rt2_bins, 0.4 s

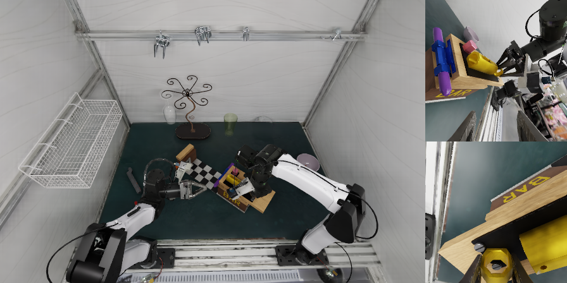R 199 -111 172, 0 0 -100, 93 37 0, 32. L 211 89 193, 12 -99 -6, -54 -12 83, 45. Camera -135 66 887, 64 -2 -76, -2 -100 1

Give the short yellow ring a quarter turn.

0 129 127 128 127 129 39 255 128 128 128 128 128 128 133
